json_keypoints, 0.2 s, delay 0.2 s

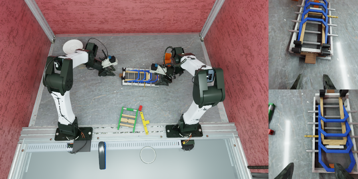R 295 -169 91, 3 63 -77, 100 -7 -2, 70. L 364 92 72, -3 -76 -65, -100 -1 6, 34. Camera -195 -17 917, 46 -2 -89, -3 -100 0
{"right": {"points": [291.4, -245.5, 184.2, 249.4, -166.4, 92.4, 339.6, -172.4, 90.5]}, "left": {"points": [368.3, 183.2, 149.4, 337.3, 91.7, 73.3, 391.1, 92.0, 70.1]}}

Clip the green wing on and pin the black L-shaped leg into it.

{"right": {"points": [242.4, -189.9, 187.9, 216.5, -122.6, 85.8, 285.2, -133.0, 85.2]}, "left": {"points": [342.4, 238.6, 164.1, 322.8, 155.6, 75.5, 374.1, 169.3, 67.5]}}
